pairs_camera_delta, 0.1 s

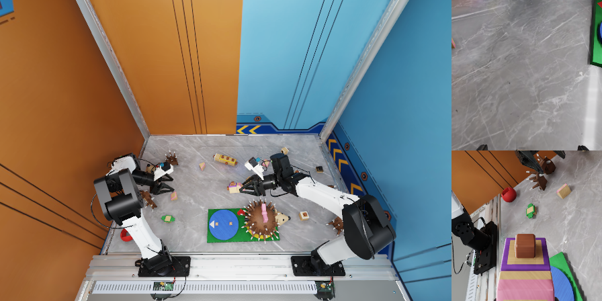R 69 157 770, -94 27 20, 14 -24 96, 31. L -259 162 880, 76 32 57, 26 65 -72, 61. Camera 884, -1 -65 -76

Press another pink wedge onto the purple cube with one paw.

R: position x=+0 y=+0 z=+0 grip=-31 | L: position x=-32 y=+22 z=+0 rotation rx=+1.6 ry=-4.6 rz=+5.1 grip=+1
